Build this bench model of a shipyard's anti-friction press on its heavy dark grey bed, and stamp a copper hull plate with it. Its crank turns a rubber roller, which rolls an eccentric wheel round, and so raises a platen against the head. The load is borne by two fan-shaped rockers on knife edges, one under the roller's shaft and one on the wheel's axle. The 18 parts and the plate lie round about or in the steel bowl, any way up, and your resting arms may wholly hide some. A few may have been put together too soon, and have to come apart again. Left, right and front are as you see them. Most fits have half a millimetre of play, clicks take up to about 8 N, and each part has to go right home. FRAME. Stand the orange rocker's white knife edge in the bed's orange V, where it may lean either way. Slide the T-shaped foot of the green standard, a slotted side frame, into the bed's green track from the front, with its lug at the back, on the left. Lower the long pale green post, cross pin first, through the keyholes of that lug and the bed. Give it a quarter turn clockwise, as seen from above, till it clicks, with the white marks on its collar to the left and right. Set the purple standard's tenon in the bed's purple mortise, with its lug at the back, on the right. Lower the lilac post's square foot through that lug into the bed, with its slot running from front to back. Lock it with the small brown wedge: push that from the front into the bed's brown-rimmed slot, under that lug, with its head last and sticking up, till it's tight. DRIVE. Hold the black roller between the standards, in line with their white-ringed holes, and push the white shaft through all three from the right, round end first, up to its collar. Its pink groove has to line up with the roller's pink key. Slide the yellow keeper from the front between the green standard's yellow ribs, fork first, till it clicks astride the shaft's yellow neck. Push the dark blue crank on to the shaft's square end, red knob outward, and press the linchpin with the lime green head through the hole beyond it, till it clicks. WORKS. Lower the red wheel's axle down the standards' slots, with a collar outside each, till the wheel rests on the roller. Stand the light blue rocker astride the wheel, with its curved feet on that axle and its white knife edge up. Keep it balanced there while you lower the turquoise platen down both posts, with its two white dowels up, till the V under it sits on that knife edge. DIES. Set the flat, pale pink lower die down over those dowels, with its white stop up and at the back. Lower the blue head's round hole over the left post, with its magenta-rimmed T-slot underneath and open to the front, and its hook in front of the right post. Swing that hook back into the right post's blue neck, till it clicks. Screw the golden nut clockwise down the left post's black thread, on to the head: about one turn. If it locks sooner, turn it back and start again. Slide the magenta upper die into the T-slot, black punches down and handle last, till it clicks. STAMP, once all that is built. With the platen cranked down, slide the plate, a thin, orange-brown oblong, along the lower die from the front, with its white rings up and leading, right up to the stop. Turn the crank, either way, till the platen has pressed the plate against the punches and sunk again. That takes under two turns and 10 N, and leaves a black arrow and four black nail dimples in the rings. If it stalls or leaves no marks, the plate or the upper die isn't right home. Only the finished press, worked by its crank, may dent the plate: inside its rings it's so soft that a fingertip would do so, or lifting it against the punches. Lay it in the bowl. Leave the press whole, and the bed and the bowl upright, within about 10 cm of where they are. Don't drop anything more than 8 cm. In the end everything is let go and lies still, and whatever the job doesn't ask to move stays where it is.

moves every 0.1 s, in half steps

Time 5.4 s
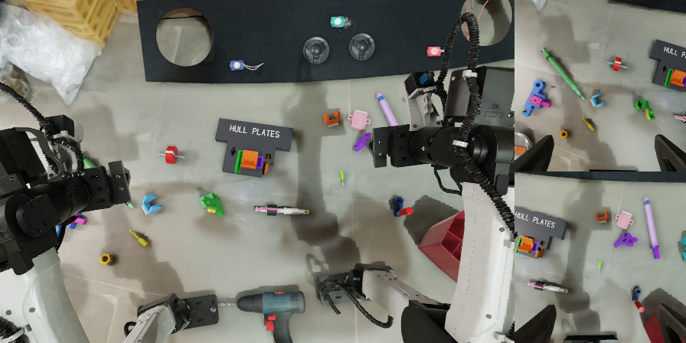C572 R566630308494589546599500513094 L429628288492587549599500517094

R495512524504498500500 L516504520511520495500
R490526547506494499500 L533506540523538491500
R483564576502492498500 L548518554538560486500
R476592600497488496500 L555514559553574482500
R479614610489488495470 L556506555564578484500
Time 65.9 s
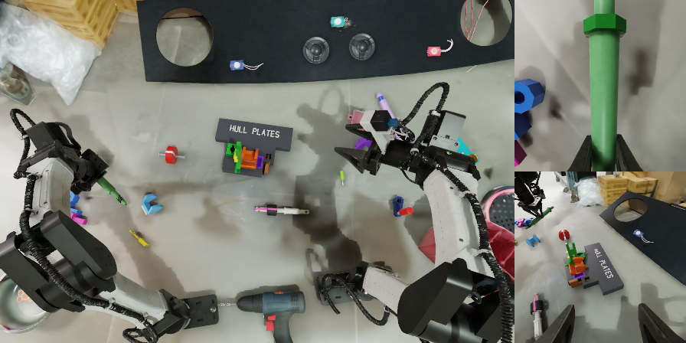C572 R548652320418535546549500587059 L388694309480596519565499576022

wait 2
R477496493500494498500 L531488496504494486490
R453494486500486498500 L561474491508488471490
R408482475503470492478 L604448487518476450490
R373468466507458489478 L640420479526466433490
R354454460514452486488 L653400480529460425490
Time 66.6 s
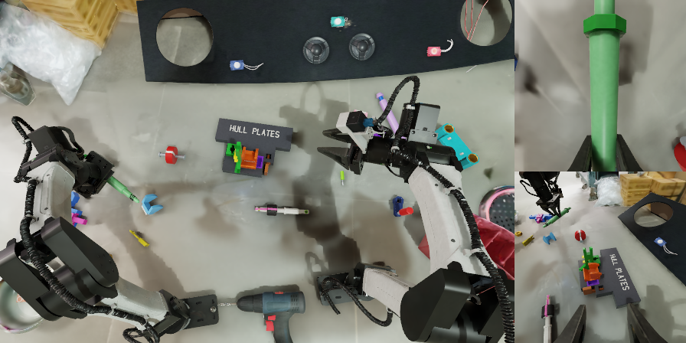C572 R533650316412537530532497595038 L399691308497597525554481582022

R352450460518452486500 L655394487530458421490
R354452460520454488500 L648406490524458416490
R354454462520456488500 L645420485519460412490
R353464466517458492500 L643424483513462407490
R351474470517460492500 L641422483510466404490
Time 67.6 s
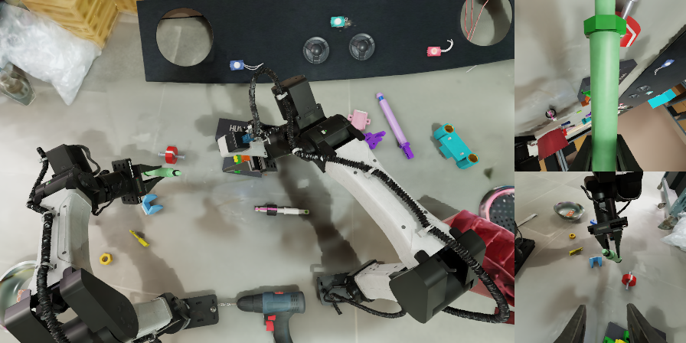C572 R482641301411543486476482595038 L443672305562563547478456587022

R477494507508500503500 L649402482482504403490
R485490508507500505500 L639404485482512417490
R487490506507500505500 L629412483482518429490
R487490506507500505500 L596426488488516450490
R487490506507500505500 L570440490492514465490
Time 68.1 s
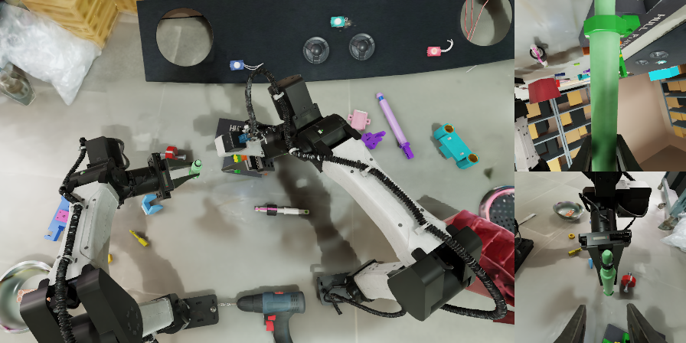C572 R481641302411543486476481595038 L466663304584541535473475593022

R489492505507500505500 L541450493497508475490
R492494503 L523456495498504480490
R496498503 L514458498500502482490
L514460498502502484490
L512460497502502484490
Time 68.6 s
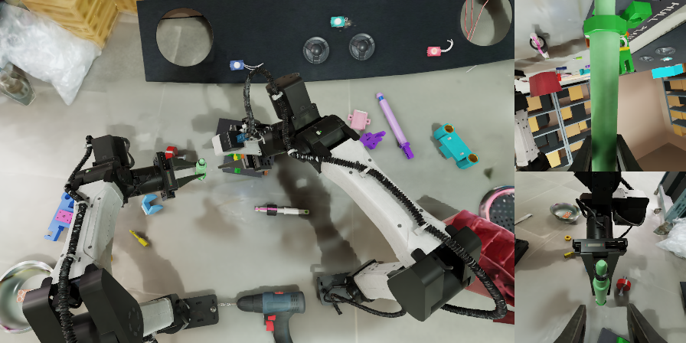C572 R479640302410542487476477594038 L468662304586539533474478594022

R502504498 L512460497502504484490
R502504498 L512464497502504486490
R502504498 L510470497501502490490
R502504498 L509484493499502494490
R502504498 L505492493
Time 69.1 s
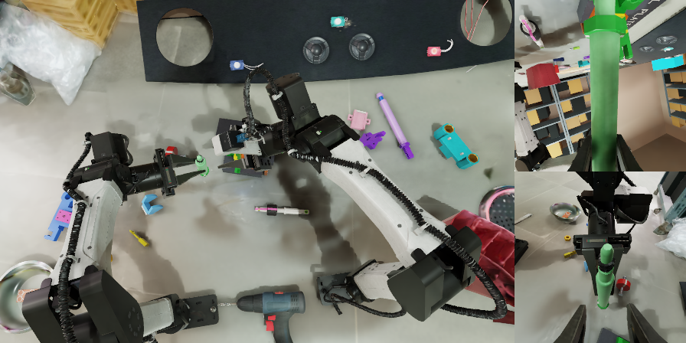C572 R479639303410542488476477594038 L469658305588533533473478594022

R502504498 L501496494
R502504498 L500496496
R502504498
R502504498
R502504498
R502504498
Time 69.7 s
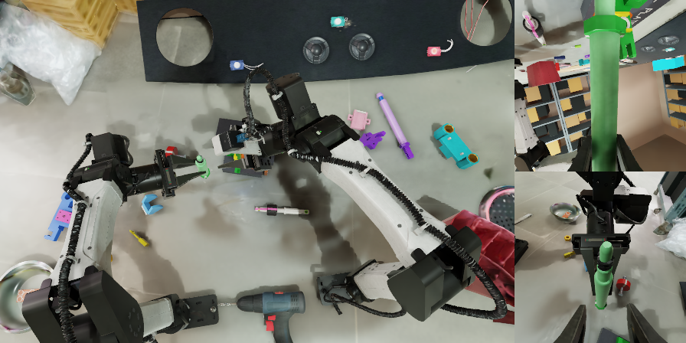C572 R479639303410542488476477594038 L470658304589533532473479594022

R502504498
R502504498
R502502498
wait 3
R486506500
R469510502500500502500
R462514499
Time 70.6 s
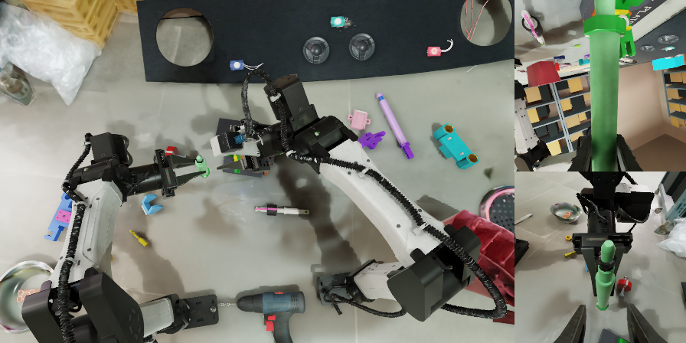C572 R478640302410542487476478594038 L470657304589533533473479594022

R456518501
R459518505
R459514507
R463512506502502502500
R466514502
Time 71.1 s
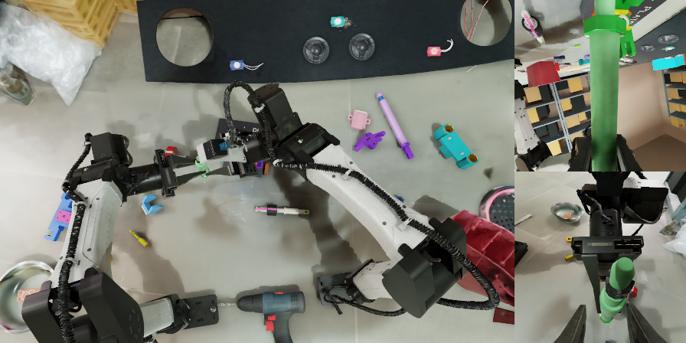C572 R472644300411542485475479594038 L470657304589533533473479594022

R473508505
R481506508
R487500510
R489500511
R489500509
